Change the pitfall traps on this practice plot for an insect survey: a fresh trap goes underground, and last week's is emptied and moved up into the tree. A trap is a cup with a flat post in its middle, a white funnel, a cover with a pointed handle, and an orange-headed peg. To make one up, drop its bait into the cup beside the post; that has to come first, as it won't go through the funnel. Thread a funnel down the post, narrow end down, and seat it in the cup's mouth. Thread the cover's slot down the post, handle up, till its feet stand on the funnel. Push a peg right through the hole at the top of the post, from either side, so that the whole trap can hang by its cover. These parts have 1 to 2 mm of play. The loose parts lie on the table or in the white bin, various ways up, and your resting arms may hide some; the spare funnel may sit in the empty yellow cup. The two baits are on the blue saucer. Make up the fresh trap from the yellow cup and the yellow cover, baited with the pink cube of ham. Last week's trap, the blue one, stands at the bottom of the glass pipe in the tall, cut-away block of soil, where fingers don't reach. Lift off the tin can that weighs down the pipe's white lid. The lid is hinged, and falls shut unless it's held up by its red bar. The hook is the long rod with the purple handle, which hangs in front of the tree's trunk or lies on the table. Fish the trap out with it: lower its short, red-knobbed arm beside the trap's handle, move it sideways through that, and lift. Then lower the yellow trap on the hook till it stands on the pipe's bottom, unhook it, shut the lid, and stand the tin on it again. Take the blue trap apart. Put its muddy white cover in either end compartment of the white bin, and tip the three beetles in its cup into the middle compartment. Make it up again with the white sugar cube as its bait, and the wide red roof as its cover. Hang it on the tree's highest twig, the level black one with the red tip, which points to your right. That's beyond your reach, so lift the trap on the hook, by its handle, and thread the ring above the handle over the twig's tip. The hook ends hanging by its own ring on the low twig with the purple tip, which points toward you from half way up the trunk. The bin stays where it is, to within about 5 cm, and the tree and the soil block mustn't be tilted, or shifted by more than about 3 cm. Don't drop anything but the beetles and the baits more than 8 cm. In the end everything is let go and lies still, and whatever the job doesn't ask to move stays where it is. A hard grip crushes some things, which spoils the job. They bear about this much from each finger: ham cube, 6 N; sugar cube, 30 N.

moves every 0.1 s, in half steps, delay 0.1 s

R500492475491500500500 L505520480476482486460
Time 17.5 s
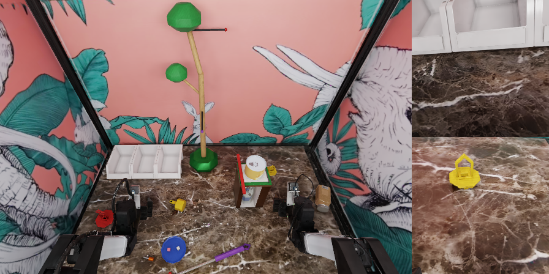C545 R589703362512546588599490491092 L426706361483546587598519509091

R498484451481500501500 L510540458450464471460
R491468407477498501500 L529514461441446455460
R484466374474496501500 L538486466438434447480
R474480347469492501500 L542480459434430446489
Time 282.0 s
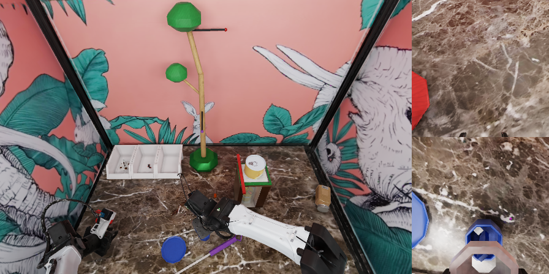C545 R499695328479594529583501556045 L412705327527574562590503457023

R504504498 L390474580520466493500
R503506499 L405466582519476499500
R500504500 L438464557517486503500
L461468536514492503500
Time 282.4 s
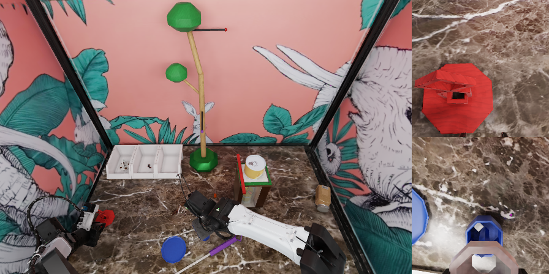C545 R499695327481594527583501556045 L396708335517571568598497478023

L480472519511496504500
L485476514510498503500
L486476513510500503500
L486476513509500505500
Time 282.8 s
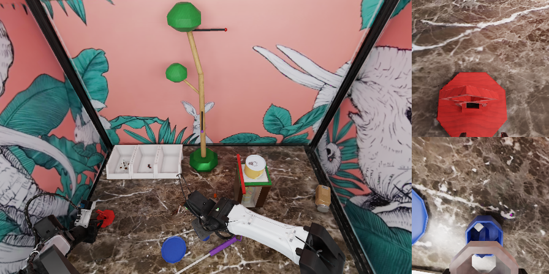C545 R499695327481594527583501556045 L393707337515570570598497482023

L489478512509500505500
L492482509508500502500
L497488505
L498490503
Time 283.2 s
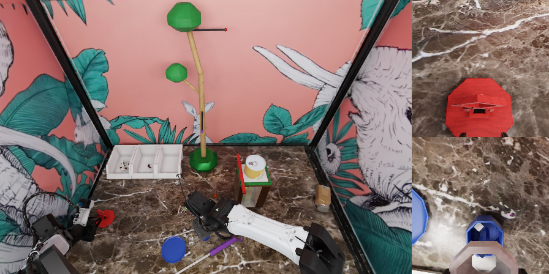C545 R499695327481594527583501556045 L391705339514568572598499482023

L499494502
L500496500
hold
hold
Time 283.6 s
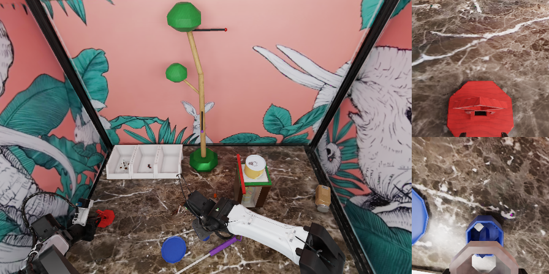C545 R499695327481594527583501556045 L391704339514567573598499482023

L499510511501500503524
L496522523501500503524
L498534529501498503512
L501546526
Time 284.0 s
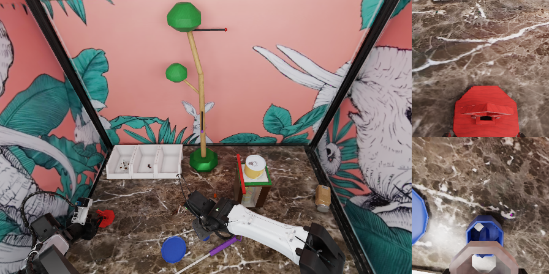C545 R499695327481594527583501556045 L390704341513565575598501482046

L503540515
L504542509494498499500
L504544505491498500500
L506546506491498500500
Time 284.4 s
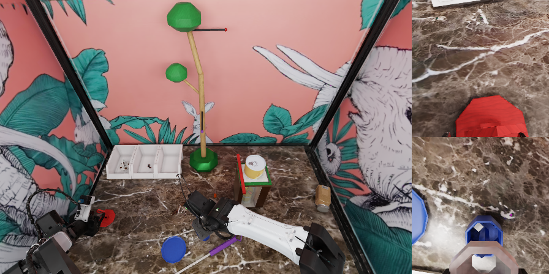C545 R499695327481594527583501556045 L390706345513564576598502482046

L510546503491498500500
L509544500491498500500
L510548499490498497500
L511548497489498496500
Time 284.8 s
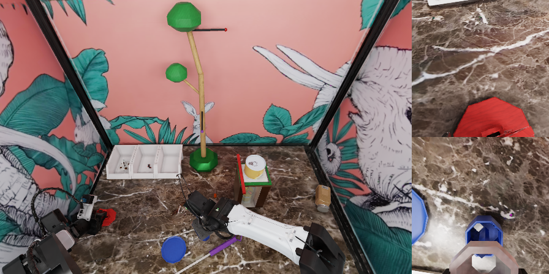C545 R499695327481594527583501556045 L390708347513563576598502481046

L510544494488498498500
L509538492489498499500
L508534491489496499500
L507534488489496499500
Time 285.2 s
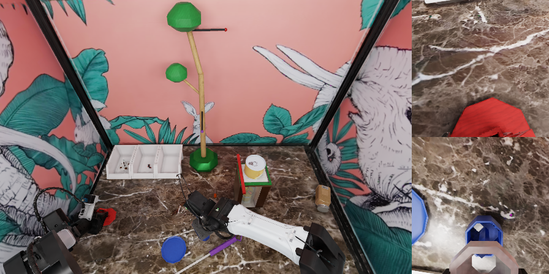C545 R499695327481594527583501556045 L391710348514564576598501481046

L509536489489496499500
L509536489489498499500
L506530490489498499500
L501516494494498499500
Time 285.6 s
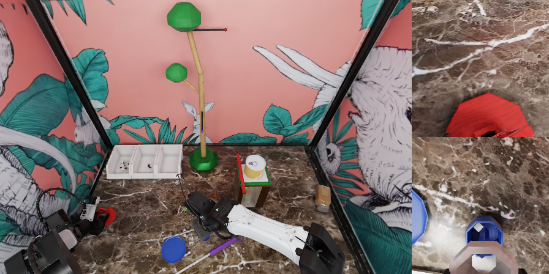C545 R499695328481594527583501556045 L391713347513566574598500482046

L500506496
L504504498
L504502498
hold
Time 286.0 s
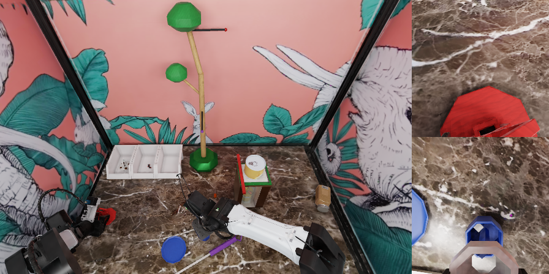C545 R499695328481594527583501556045 L391714346513567573599500483046

hold
hold
R500508500 L502498501500500500460
R498516499498498499490 L502498501500500500460
R498526499 L500498500500500500475
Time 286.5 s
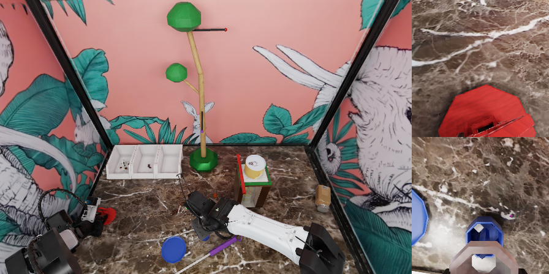C545 R499695328481594528583501556045 L392714346513567573599500483025

R502534497 L500498500500500500495
R503548495
R506558494
R507552492
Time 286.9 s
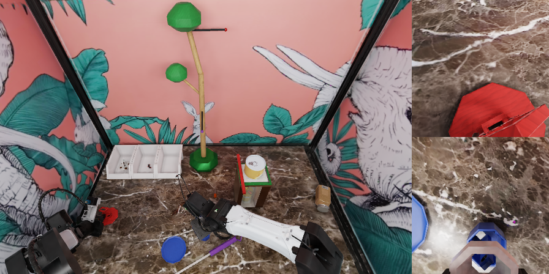C545 R498698328480594528583501556045 L392714346513567573599500483005

R508552493
R512562491496498495490
R514568487494498494490
R516576484492498491490
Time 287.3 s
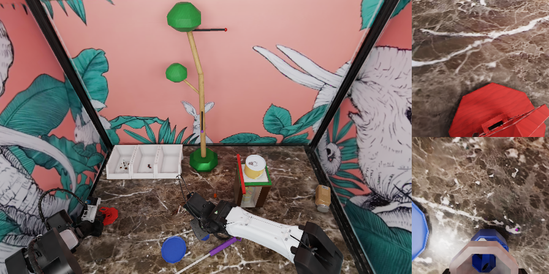C545 R496699330477592531583502555045 L392714346513567573599500483005

R520580481488498489490
R526588474484498484490
R534596464479496481490
R540604458476496477490
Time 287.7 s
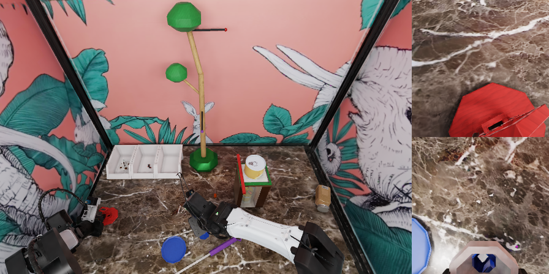C545 R494698333473589538584503555045 L392714346513567573599500483005

R548608451473496475490
R556608447470496472490
R561608441468494468490
R565606438465494464490
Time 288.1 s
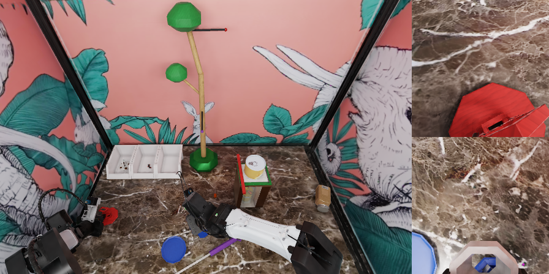C545 R490697336467585542584505554045 L392714346513567573599500483005

R569606436465494464490
R572606435463494463490
R572606433464494461490
R572606433464494461490
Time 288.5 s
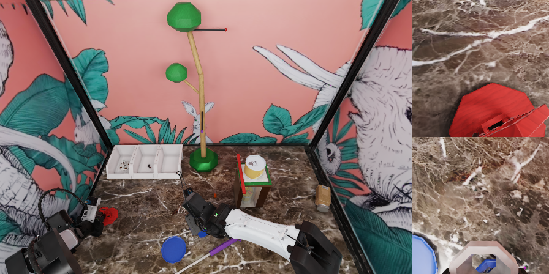C545 R490698336467584542584505554045 L392714346513567573599500483005

R572606433463494463490
R572606433463494463490
R572606433464494461490
R572606433464494461490
R572606433464494461490
R572606433463494463490
R500500500500500500490 L500500500
hold
R504504498
R503506495
R503506495
